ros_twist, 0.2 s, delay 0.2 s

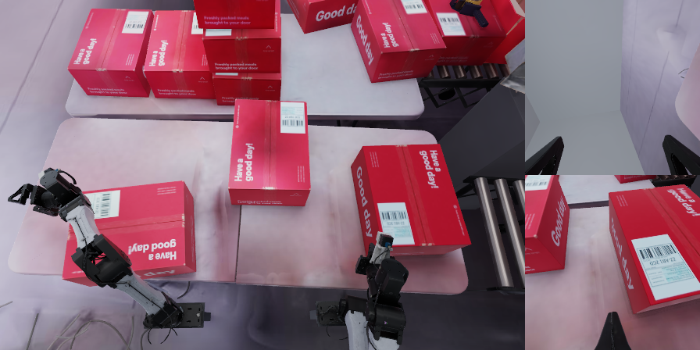R 182 -346 287, 82 -16 -55, -20 -98 -1, 0. L 345 788 259, -9 98 -18, -1 -19 -98, 94. Camera -17 0 1248, 42 -1 -91, -1 -100 1

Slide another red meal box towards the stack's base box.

right_twist: {linear: {x: 0.000, y: 0.000, z: 0.000}, angular: {x: 0.00, y: 0.00, z: 0.00}}
right_gripper: {position: 0.000}
left_twist: {linear: {x: -0.002, y: -0.001, z: 0.000}, angular: {x: 0.00, y: 0.00, z: 0.00}}
left_gripper: {position: 0.095}
